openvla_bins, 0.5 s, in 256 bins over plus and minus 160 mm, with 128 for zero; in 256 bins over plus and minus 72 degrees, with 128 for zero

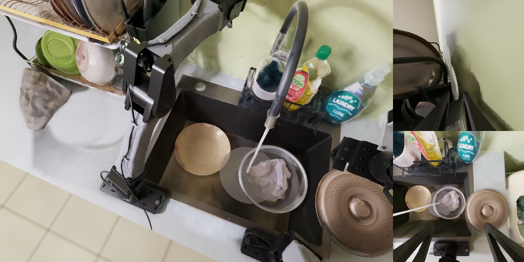R 359 66 475, 16 0 99, 93 35 -15, 92. L -37 -423 566, -76 -59 28, 65 -68 34, 27. Camera 907, 1 -43 -90

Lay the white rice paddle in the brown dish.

128 128 128 128 128 128 254 127 129 127 127 127 128 45
